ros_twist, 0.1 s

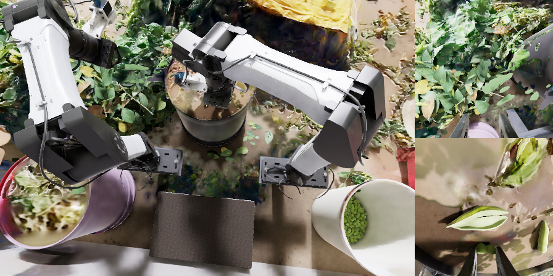R 178 11 337, 11 -7 -99, 98 -17 12, 24. L 249 319 389, 35 -10 -93, -27 -96 0, 36. Camera -83 -1 923, 23 7 -97, 9 -99 -5

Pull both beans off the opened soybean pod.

right_twist: {linear: {x: 0.003, y: -0.001, z: -0.021}, angular: {x: 0.06, y: 0.26, z: -0.03}}
right_gripper: {position: 0.021}
left_twist: {linear: {x: 0.000, y: 0.000, z: 0.000}, angular: {x: 0.00, y: 0.00, z: 0.00}}
left_gripper: {position: 0.036}
